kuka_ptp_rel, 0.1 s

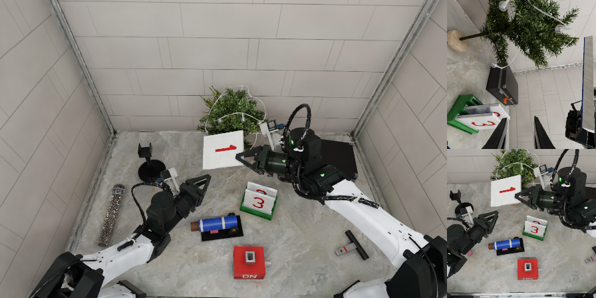R joints 30 83 72 -7 -36 53, 332 1 340, 37 89 -27, -32 39 86, 9. L joints -28 71 23 44 7 -78, 326 101 230, 81 -59 -6, -7 -20 98, 30. Camera -129 54 922, 65 -1 -76, 0 -100 1

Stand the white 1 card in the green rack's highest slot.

R: PTP_REL {A1 -1.56, A2 0.39, A3 4.26, A4 -7.77, A5 0.75, A6 -6.00}
R: GRIP(0.0)
L: PTP_REL {A1 0.88, A2 2.46, A3 4.47, A4 -8.68, A5 1.64, A6 4.32}
L: GRIP(31.1)
